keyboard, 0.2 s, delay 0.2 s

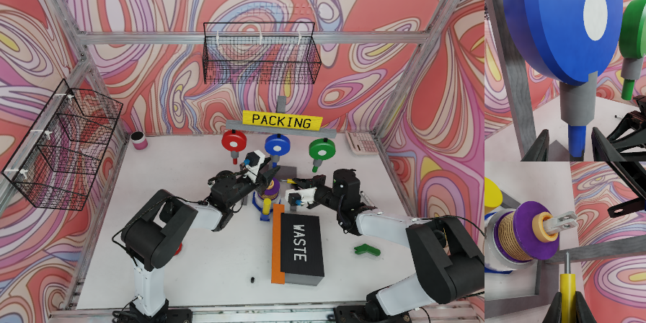R 177 728 497, -65 36 67, 6 -86 51, 13. L 95 652 513, 78 -10 62, 62 -1 -79, 39. Camera 872, 0 78 63, 100 0 0

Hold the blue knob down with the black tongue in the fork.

R> x13
